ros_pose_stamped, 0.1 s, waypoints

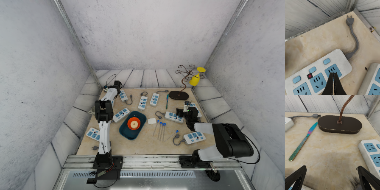R 396 -315 77, 88 -6 -48, -5 -100 5, 96. L 559 394 78, 33 57 -75, 88 -48 2, 0. Camera -55 60 801, 66 0 -75, -1 -100 0
right_pose: {position: {x: 0.3957, y: -0.3149, z: 0.0770}, orientation: {x: 0.860, y: -0.008, z: 0.509, w: 0.032}}
right_gripper: {position: 0.0956}
left_pose: {position: {x: 0.5593, y: 0.3943, z: 0.0777}, orientation: {x: -0.805, y: -0.478, z: -0.307, w: 0.172}}
left_gripper: {position: 0.0000}

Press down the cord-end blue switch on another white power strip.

right_pose: {position: {x: 0.3958, y: -0.3149, z: 0.0772}, orientation: {x: 0.860, y: -0.008, z: 0.509, w: 0.032}}
left_pose: {position: {x: 0.5507, y: 0.4012, z: 0.0788}, orientation: {x: -0.796, y: -0.485, z: -0.305, w: 0.194}}
